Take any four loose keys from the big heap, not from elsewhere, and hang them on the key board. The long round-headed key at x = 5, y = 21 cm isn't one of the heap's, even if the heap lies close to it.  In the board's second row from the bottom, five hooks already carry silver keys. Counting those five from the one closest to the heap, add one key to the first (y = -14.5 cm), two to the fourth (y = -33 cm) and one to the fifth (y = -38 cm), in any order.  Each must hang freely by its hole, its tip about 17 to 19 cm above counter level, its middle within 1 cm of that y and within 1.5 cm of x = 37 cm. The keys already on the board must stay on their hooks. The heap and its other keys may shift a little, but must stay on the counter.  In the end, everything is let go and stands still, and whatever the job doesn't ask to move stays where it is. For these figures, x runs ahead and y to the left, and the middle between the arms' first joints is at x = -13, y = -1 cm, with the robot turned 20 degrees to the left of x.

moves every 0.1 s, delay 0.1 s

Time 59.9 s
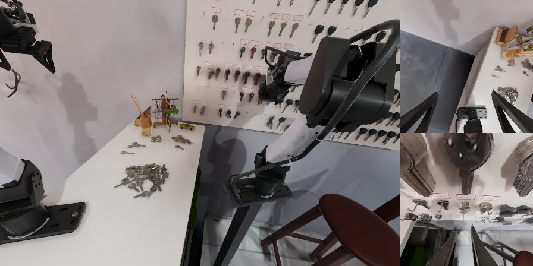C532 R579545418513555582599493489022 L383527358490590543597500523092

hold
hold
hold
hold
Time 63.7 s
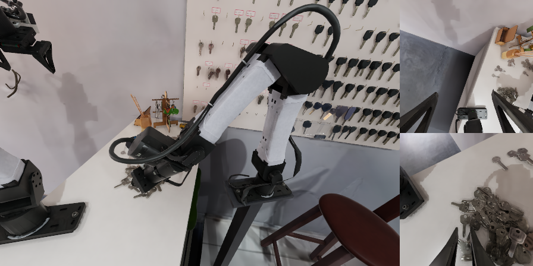C532 R459593325434572523550519584018 L383527358490590543597500523092

R501500501503503500500
R500503499503502500500
R499506497
R498505497
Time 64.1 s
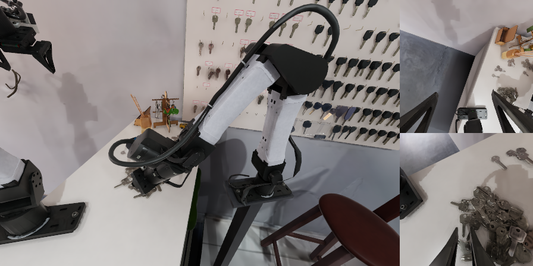C532 R459594325435572524551517584018 L383527358490590543597500523092

R497504498
R497504498
R497505498
R499506499
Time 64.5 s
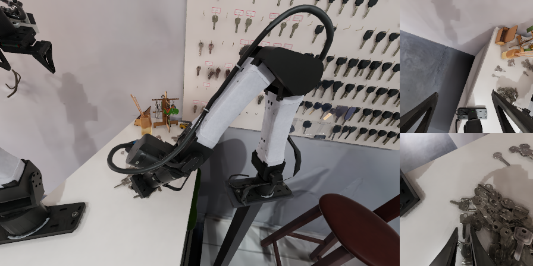C532 R458596324435572525551517584018 L383527358490590543597500523092

R499506499
R500504500
R501503500
hold
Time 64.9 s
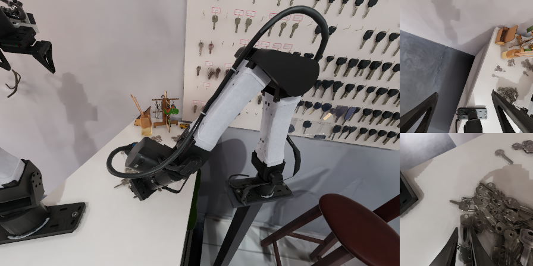C532 R458598324435572525551517584018 L383527358490590543597500523092

hold
R501502500
R502504500
R502505500
R501505499
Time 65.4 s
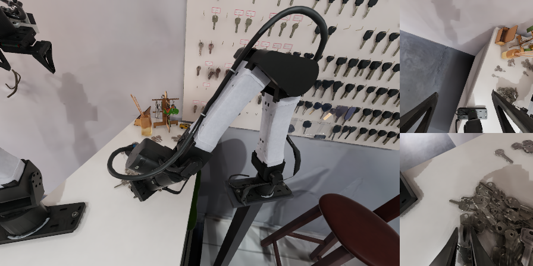C532 R458598324435571526551517584018 L383527358490590543597500523092

R501506500
R502506500
R503506500500500499495
R503506500499500498495
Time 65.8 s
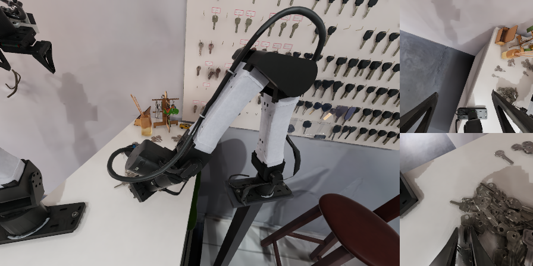C532 R457598324434570526552517584017 L383527358490590543597500523092

R503505499499500498493
R503505498499500498494
R502505498499499498495
R502505498499499498495
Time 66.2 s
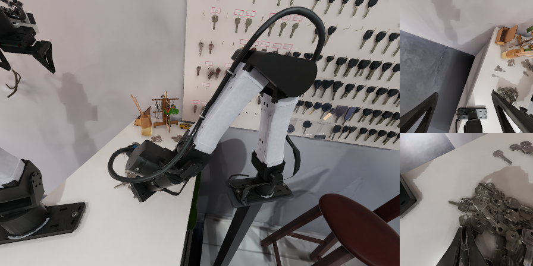C532 R458598324434570527552517583007 L383527358490590543597500523092

R502505498499499498495
R502504498499499498495
R502504498499499498495
R500498498499499500506
R498491497499499502500
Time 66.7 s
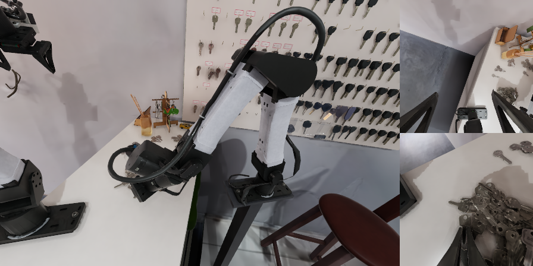C532 R458598324434570527553517583006 L383527358490590543597500523092

R496480497498499505500
R493469497497499508500
R493470497497499508500
R492471498498500509500
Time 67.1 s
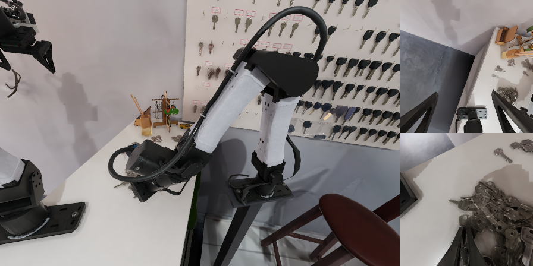C532 R458598323434571526552518584006 L383527358490590543597500523092

R492474499499500508500
R493476500499501508500
R493476500499501508500
R493476500499501508500
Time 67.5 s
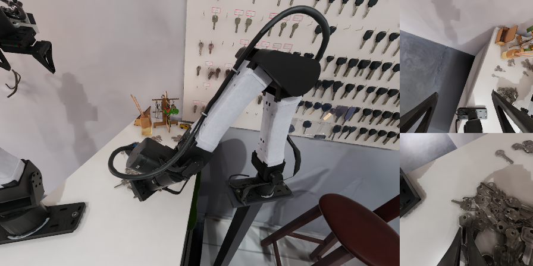C532 R458597323433570525551519584006 L383527358490590543597500523092

R493479500500501507500
R495486501500501505500
R498493501
R499496502
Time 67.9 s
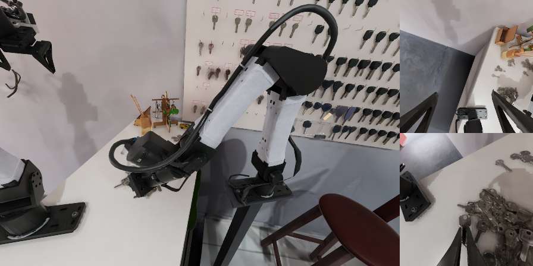C532 R457592322430567524550523584006 L383527358490590543597500523092

R499497502
R499498502
R499499502
hold
